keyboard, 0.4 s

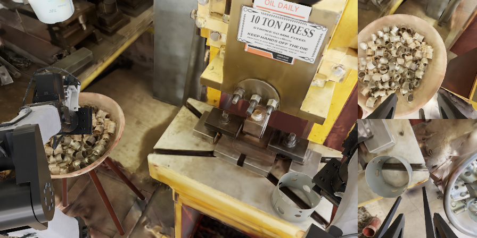R 317 590 288, 15 98 14, 65 1 -76, 40. L -275 656 557, 0 79 62, 100 -1 2, 58. Camera 757, 0 76 66, 100 0 0

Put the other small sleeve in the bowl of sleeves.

R> d1 s1 L> f1
